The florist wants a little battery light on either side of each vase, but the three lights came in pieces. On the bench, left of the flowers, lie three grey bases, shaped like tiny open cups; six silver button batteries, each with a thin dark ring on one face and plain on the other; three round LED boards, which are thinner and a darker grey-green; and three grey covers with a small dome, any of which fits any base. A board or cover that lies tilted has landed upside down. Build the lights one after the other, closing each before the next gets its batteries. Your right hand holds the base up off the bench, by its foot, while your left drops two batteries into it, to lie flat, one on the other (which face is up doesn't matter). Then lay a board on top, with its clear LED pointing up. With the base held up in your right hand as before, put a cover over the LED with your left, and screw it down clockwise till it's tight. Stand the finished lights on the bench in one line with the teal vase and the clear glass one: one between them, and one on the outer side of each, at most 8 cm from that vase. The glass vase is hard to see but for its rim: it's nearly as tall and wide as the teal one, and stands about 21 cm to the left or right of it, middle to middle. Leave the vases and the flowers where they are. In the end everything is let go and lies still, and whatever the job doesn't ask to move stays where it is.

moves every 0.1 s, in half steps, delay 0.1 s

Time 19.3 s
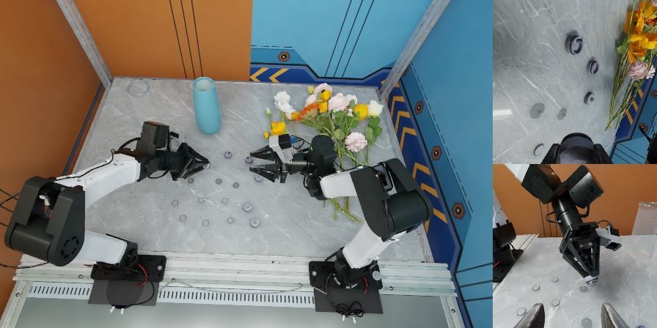C559 R508666350400501504504502600045 L476686360576558529551419528025

L557410494531528439490
L554414488528532442490
L554418485526536443490
L553420481525538444490
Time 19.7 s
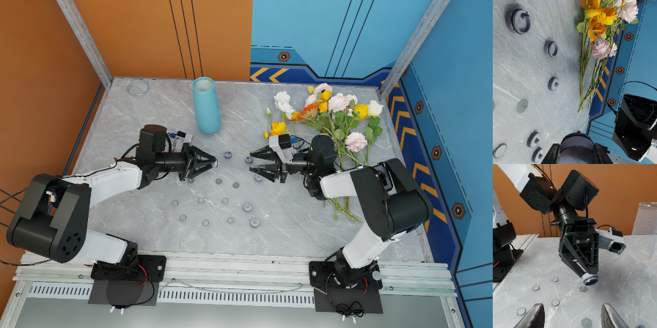C559 R508666350400501504504502600045 L483680358591535523532407518025

L552420476526540446490
L552418471527544447490
L549416468529544449490
L535424470528534460490
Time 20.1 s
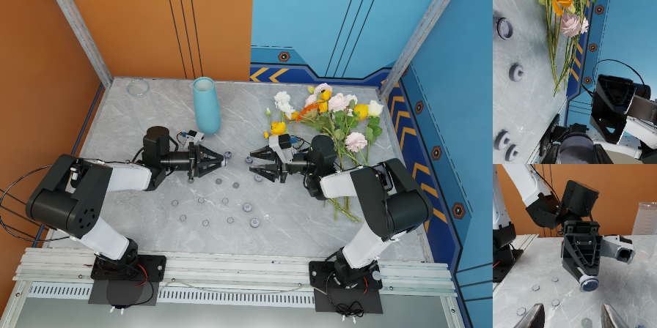C559 R508666350400501504504502600045 L490676357599513508512402512025

L529428473525524471490
L525432474525516480490
L525446480520510487490
L523458484516506491490
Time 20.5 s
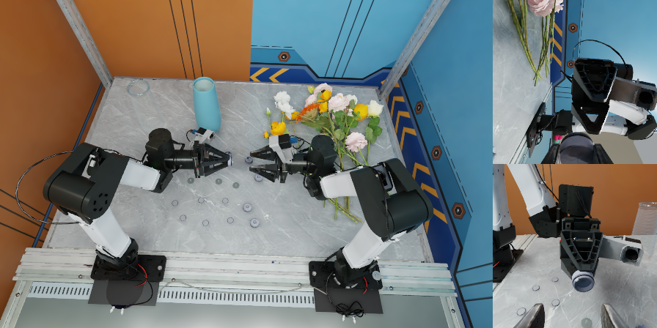C559 R508666350400501504504502600045 L495671353600504500504400507025

L522462491514504492490
L520462495514502492490
L520460498516500491490
L518458502517498492490
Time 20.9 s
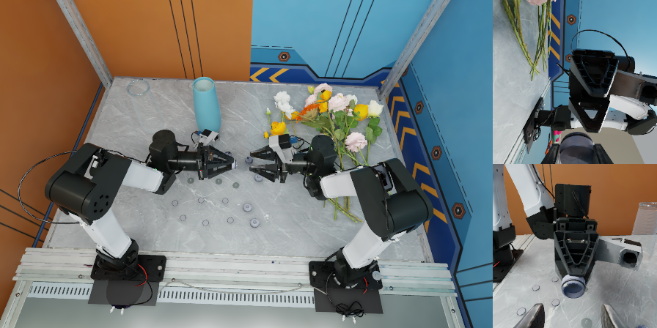C559 R508666350400501504504502600045 L497671351600503497504400508025

L514458503517498492490
L508460506517498492490
L507460507517498492490
L505460506517500492490
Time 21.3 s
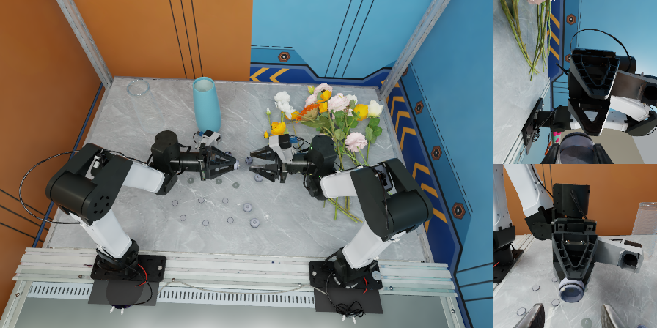C559 R508666350400501504504502600045 L498671351600503498504400508025

L505460506517500492490
L504462504514500492490
L503470500513500493490
L501480499509500495490
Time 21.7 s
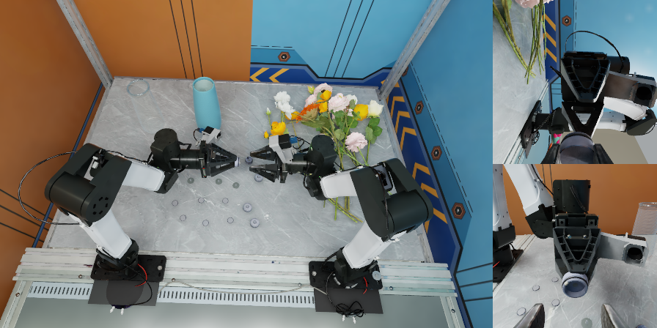C559 R508666350400501504504502600045 L499667352600501498501400502025

L500490500
hold
hold
hold
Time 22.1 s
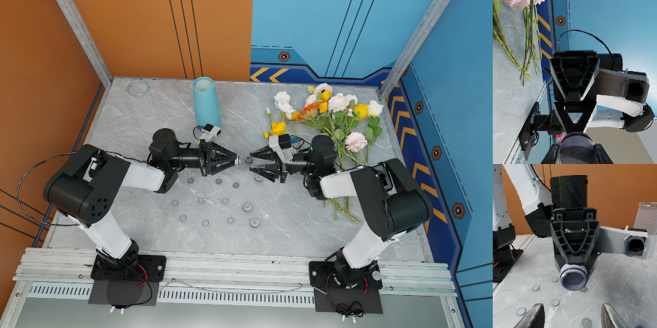C559 R508666350400501504504502600045 L499666351600500498500400500025

hold
hold
R490498501
R482496501
R479494503
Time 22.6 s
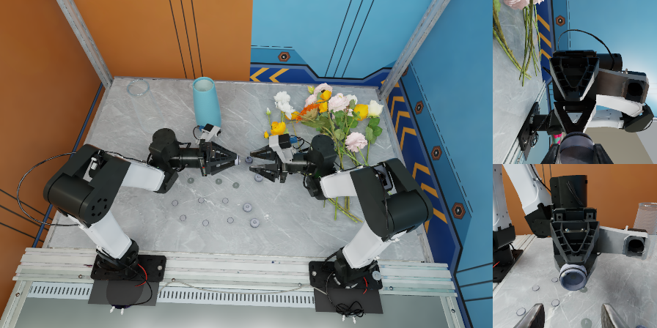C559 R508666351400500504504501600045 L499665351600500498500400500025

R477498502
R480502502
R480504502
R480504502
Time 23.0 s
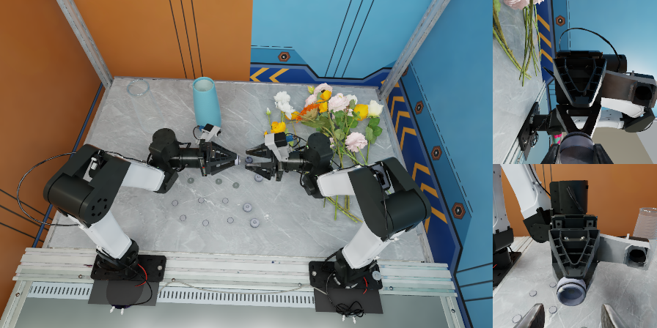C559 R504665351400500504504500600045 L499665351600500498500400500025

R483502502
R489504502
R493506501
R494508500
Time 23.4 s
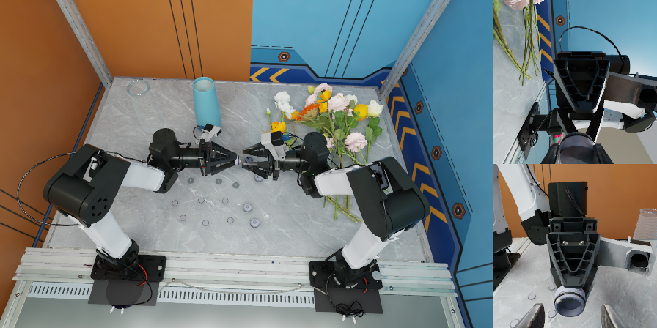C559 R503664351400500504504500600045 L499666351600500498500400500025

R496508498
R496506498
R496506498
R497504497
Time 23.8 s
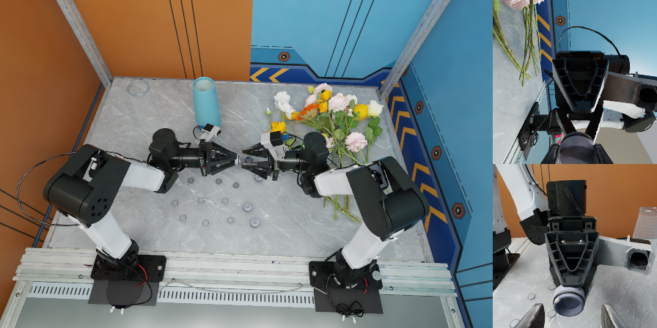C559 R502665351400500504504501600045 L499666351600500498500400500025

hold
hold
hold
hold
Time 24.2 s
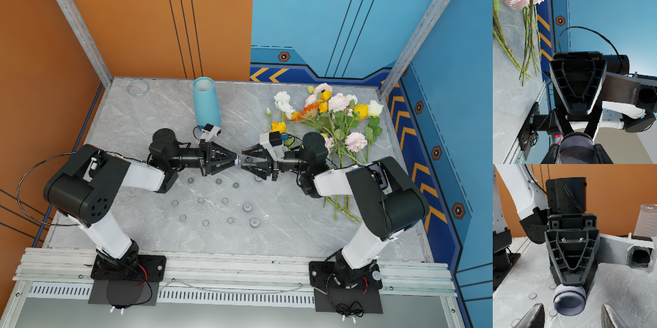C559 R502665351400501504504502600045 L499665351600500498500400500025

hold
R494500500
R489500500
R483500499
R483502502
R484504504
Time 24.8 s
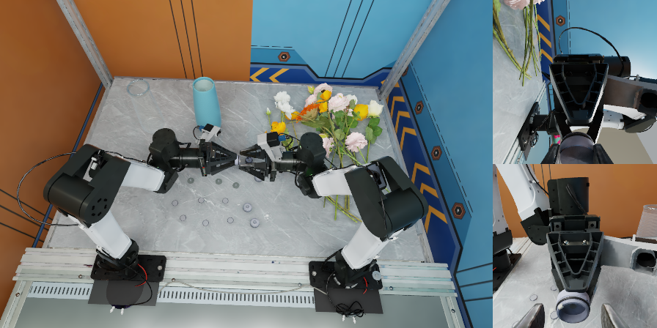C559 R500665350400501503503502600045 L499666351600500498500400500025

R491504505
R496502504
R498498504
hold
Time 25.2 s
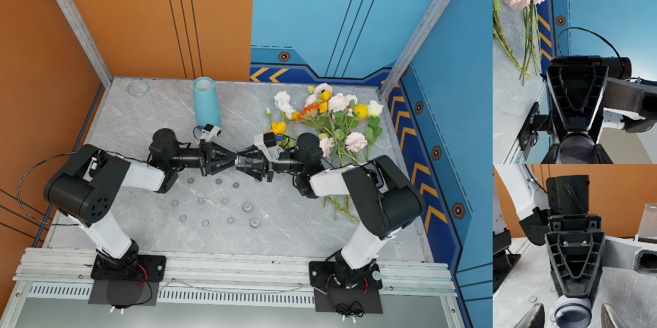C559 R499666351400501504504502600045 L499666352600500498500400500025

hold
hold
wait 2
R500500500500500500468
R500502500500500500468
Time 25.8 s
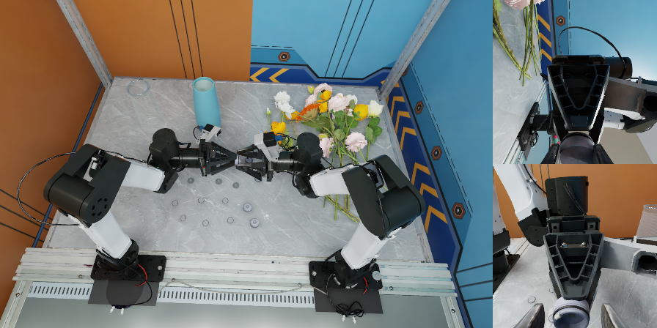C559 R499666351400501504504502600030 L499666352600500498500400500025

R500500500500500500482
R501500501500502500487
R501500501500502500487
R501500501500502500487
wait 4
L501500499500500500517
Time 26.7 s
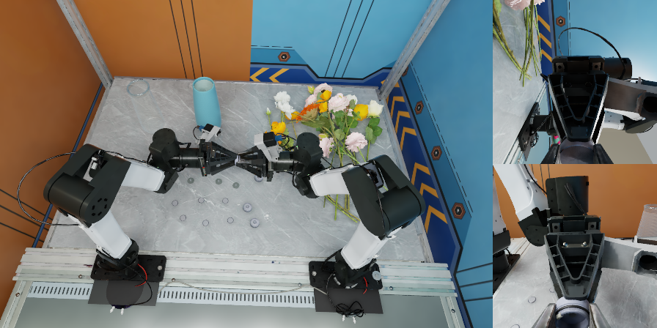C559 R499666351400501504504502600025 L499666352600500498500400500025

L501500499500500500517
L500500500500500500513
R500500494
R500500494
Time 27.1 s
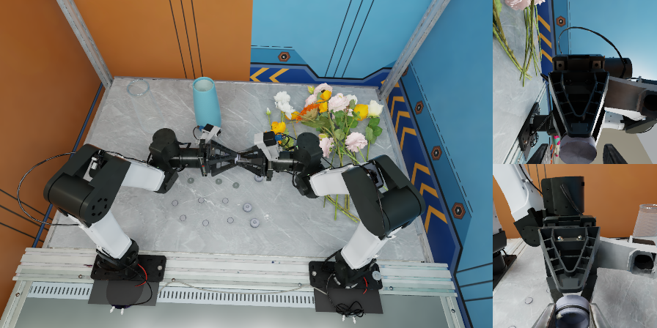C559 R499666352400501506506502600025 L499666352600500498500400500041

R500500494
R500500494 L470500500504496504500
R500500494 L439500502508492506500
R500500494 L445498497508494506500
R521506494497504491490 L458494490518488511500
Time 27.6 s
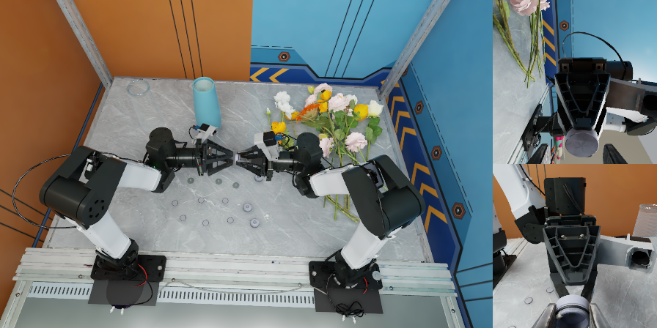C559 R499666352400501506506502600025 L492666354600502504502400499041

R544512492495510483490 L476498486523486519500
R548518491494518470490 L478502485527480527500
R543522496493522463490 L475508493530476532500
R530542497488522454490 L473520498528474536500
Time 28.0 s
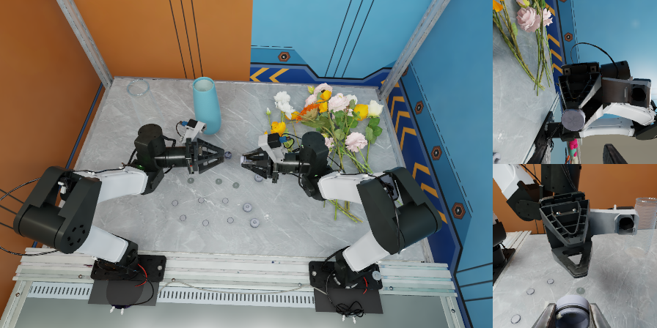C559 R504664349401510512512499599025 L489662353599509512511402485041

R525562501482524448490 L473526500527476541500
R523564504482522443490 L474522502528478542500
R518556499485520443490 L476512503531480545500
R520550498489516442490 L476504503532484547500
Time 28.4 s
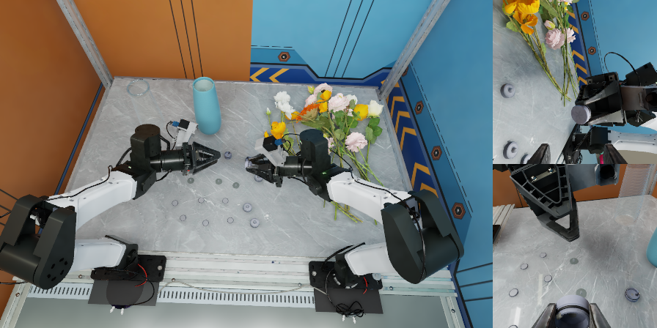C559 R507671349408534520522502598025 L486665353593525526532408475041

R521548497489514442490 L474502502532486547500
R520546498491510443490 L472502502531488548500
R520544498492508442490 L472502499529490552500
R520544498492506442490 L472500502529492552500
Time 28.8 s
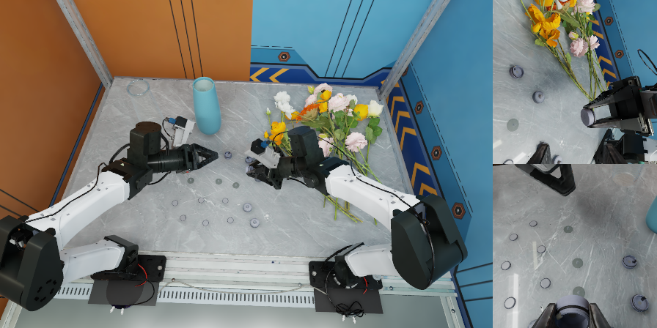C559 R508677348421557522526499596025 L483665353584541536553422466041

R521550499491504440490 L472496502529494552500
R523550498488502440490 L469496502526498552500
R523548498488500440490 L467496500525500553500
R521544497489498442490 L467492500525502553500
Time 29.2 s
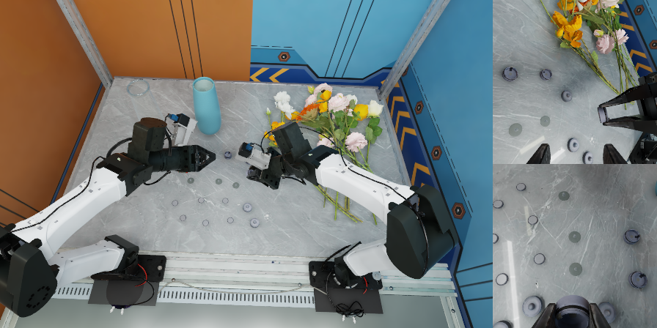C559 R509682348440577520525495597025 L480665353571556542570442458041

R521542497489496442490 L468494497523504555500
R523542495488494443490 L468496497521504555500
R523538495487492441490 L466496499518506554500
R526538492485490443490 L466500502515508557500
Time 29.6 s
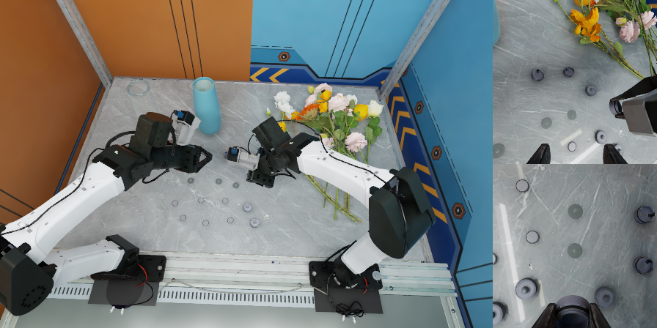C559 R509688349461591514520493598025 L477663353557568546580466451041

R526536490485486443490 L466500502512510557500
R529536487484484444490 L465500500512512557500
R529534487482484443490 L465498497511512556500
R530546486482486451490 L470500497507508540500
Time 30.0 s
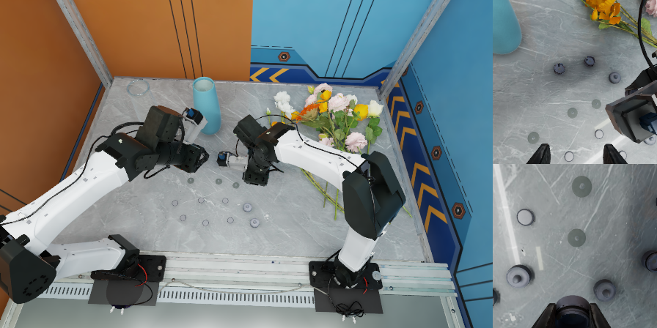C559 R509692349484598507510494599025 L474663353541578547582490444041

R530554486483488458490 L476500498505504526500
R532548484487492468490 L482500498502500514500
R525540488491494478490 L489496500503500509500
R516532491495496488490 L494492500
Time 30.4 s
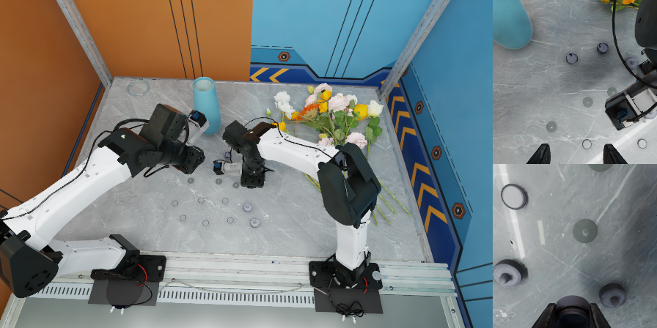C559 R510700349498600502505498600025 L471664353534582546582498442041

R514532492495498491490 L497490503
R515532489495498491490 L499492501
R515532489493500490490 L500494500
R515532489493500490490
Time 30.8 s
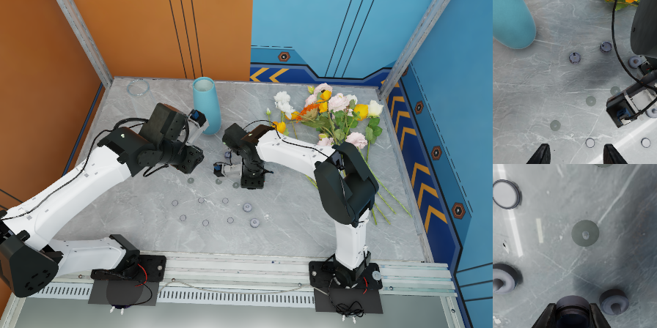C559 R510702349498600503504497600025 L471663353533582547582500442041

R513534488492500491490
R515536486492500491490
R515536486492500491490
R515532486493500493490
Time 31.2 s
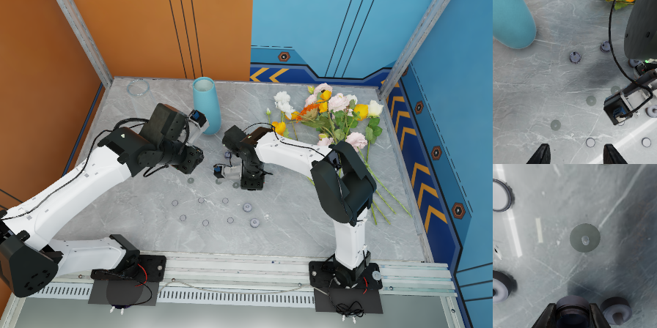C559 R510705349498600503504497600025 L471663353533582547582501442041

R515526486493500493490
R515520486493500493490
R513516488493500493490
R515516486492500491490
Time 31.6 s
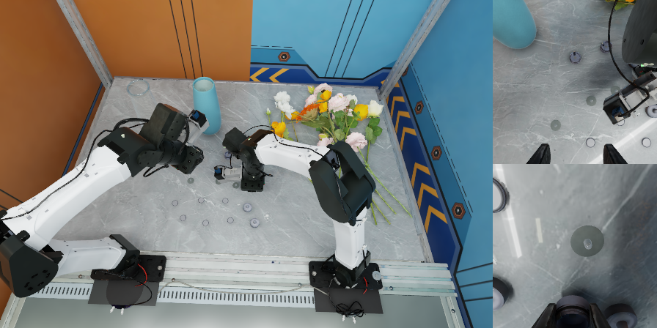C559 R510706349498600503504497600026 L471663353533582547582501442041

R513514488492500491490
R513510488493500493490
R510504490496500496490
R506498495
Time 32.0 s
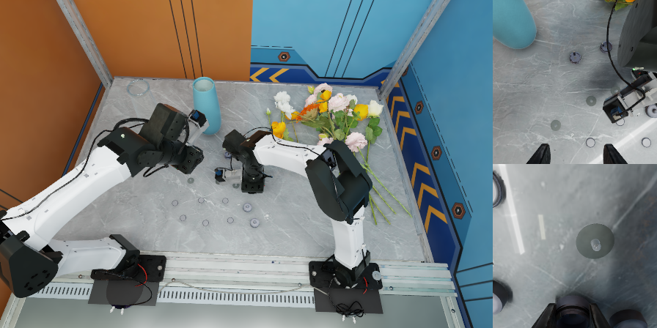C559 R512708348501600500504500600026 L471663353533582547582501442041

R503498497
hold
hold
hold
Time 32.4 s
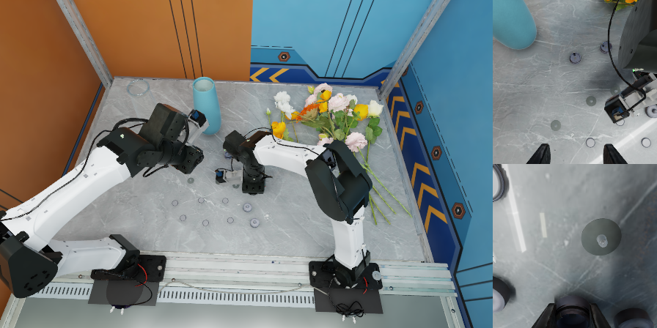C559 R512709347501600500504500600026 L471663353533582547582501442041

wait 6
R499498501500500500535
R499498501500500500535
R499498501500500500524
hold
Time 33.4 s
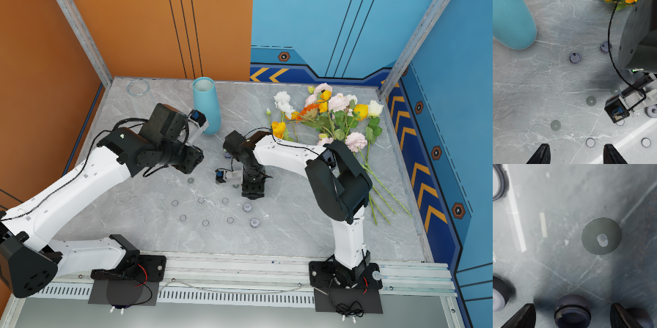C559 R512709347502600500504500600059 L471663353533582547582501442041

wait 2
R497498503
R497498503
R497498503
R500468503
R501440501501500501500
R503414503
